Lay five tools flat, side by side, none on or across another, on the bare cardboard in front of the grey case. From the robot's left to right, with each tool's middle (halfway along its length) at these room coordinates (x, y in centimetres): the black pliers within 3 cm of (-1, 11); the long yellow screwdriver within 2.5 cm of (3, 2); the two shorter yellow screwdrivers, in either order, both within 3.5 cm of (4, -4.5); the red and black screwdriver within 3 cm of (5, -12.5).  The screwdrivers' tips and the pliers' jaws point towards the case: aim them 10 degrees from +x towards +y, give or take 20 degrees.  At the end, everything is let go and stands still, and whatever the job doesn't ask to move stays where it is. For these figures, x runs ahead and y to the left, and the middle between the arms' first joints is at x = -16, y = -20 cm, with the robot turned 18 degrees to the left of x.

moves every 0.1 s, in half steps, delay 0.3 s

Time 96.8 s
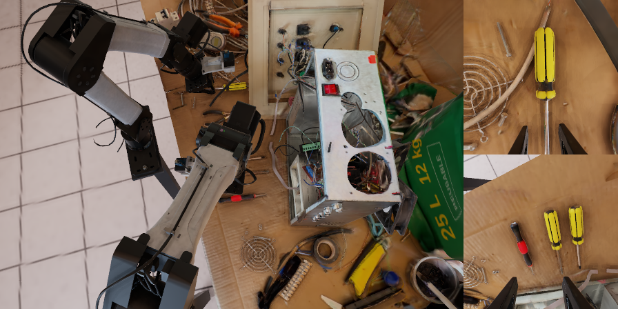C569 R497677305503600506513494599047 L486702381545589504512498401033

hold
hold
hold
L500498500500500500467
L500498500500500500467
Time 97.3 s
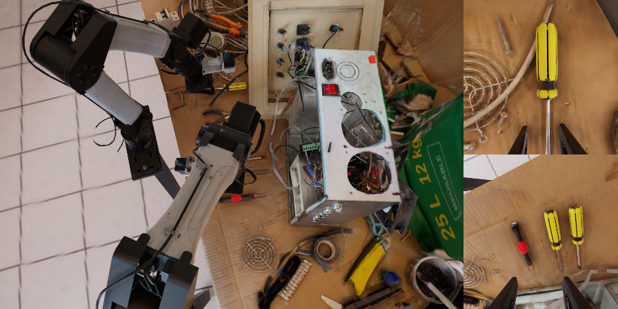C569 R497677305503600506513494599048 L486703381544590504513499401033

L500498500500500500486
hold
hold
hold
hold
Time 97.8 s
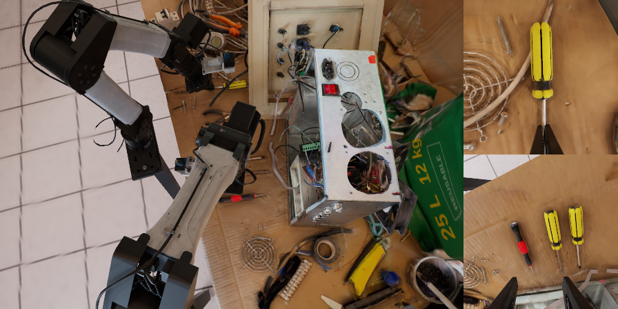C569 R497677305503600506513494599048 L486703381543590505513499401004

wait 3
L500478498
L500458498
L502442500
L505434505
L490448479500510500497
L475464451498518501497
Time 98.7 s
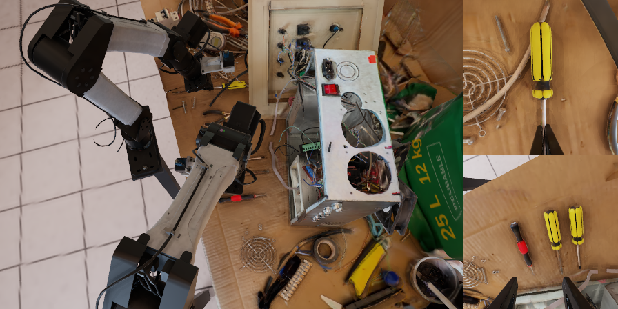C569 R497677305503600506513494599048 L485699381543590504513498401004

L462478425498528501497
L459486410496534501497
L461500405493536503497
L481506399493538503497
L499508397494540501497
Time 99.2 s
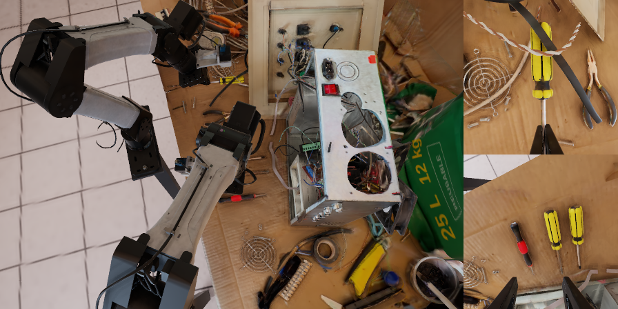C569 R497677305503600506513494599048 L483691377544590504507501400004

L509508401494538501497
L522510413494532501497
L534514424494528501497
L538516433496522501497
L531512464500510498497
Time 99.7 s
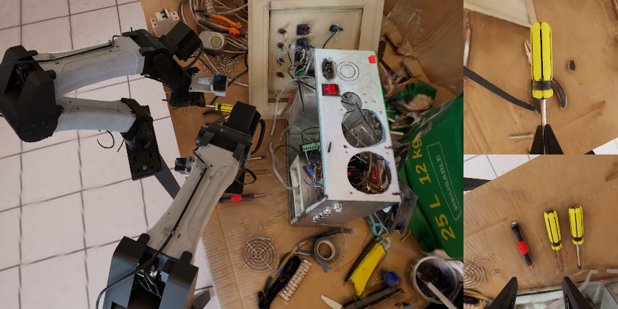C569 R497677305503600506513494599048 L482691356543590491479500402004

L527518482501504496497
L525524489503502497497
L524530487
L524526487503504497497
L524520495504502493497
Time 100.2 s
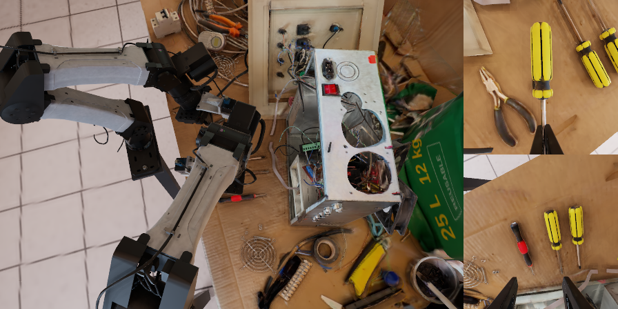C569 R497677305503600506513494599048 L486693345539590483466497406004

L520516503504500493497
L516518504503500495497
L511518505
L509520504
L507518504
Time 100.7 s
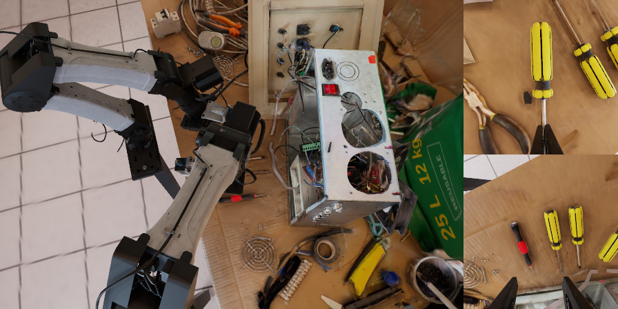C569 R497677305503600506513494599048 L489698342538590482463497407004

L509512504
L509506504
L509504504
L505504503
L505504503
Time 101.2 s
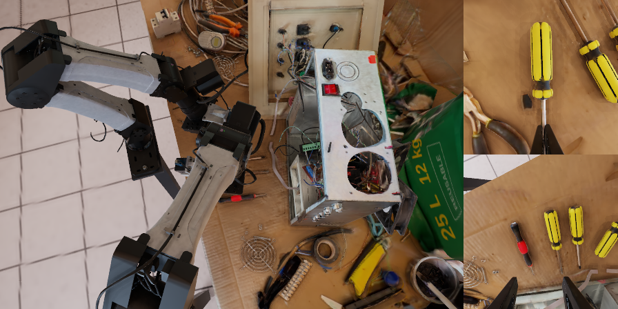C569 R497677305503600506513494599048 L489701342538591482463497407004

L503504503
L503504503
hold
hold
hold
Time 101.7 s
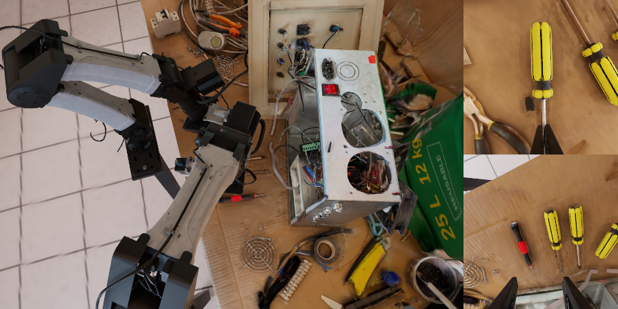C569 R497677305503600506513494599048 L490701343540590483464498407004

hold
hold
hold
L499500498500500500517
L499500498500500500517
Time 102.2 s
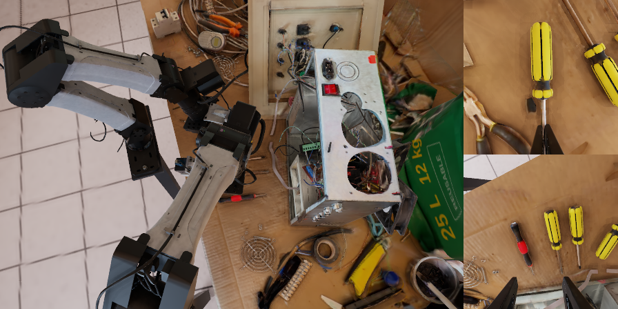C569 R497677305503600506513494599048 L490701343540590483464499407004

L498500500500500500513
hold
hold
hold
L486468505
